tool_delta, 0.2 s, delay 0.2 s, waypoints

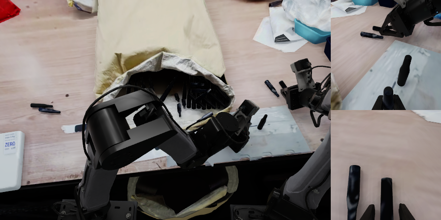R 370 702 517, -20 62 76, 97 -1 26, 31. L 199 666 372, 73 40 56, 61 0 -79, 14. Camera 717, -5 84 54, 100 6 0

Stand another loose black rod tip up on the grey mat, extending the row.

R500500500500500500471 L498500501500500500522
